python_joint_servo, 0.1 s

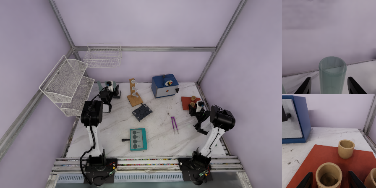R joints -26 123 31 82 -32 -5, 427 -402 50, 98 13 -15, 13 -99 1, 54. L joints 1 126 63 62 14 0, 576 271 141, 97 -24 1, -24 -97 1, 53. Camera -120 54 882, 63 -1 -78, -1 -100 1
right.servo_j([-0.451, 2.139, 0.545, 1.429, -0.564, -0.082])
right.gripper.move(0.054)
left.servo_j([0.022, 2.191, 1.105, 1.087, 0.252, 0.005])
left.gripper.move(0.053)

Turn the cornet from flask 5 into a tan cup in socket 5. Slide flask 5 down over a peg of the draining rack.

right.gripper.move(0.024)
left.servo_j([0.022, 2.188, 1.106, 1.083, 0.252, 0.007])
left.gripper.move(0.015)
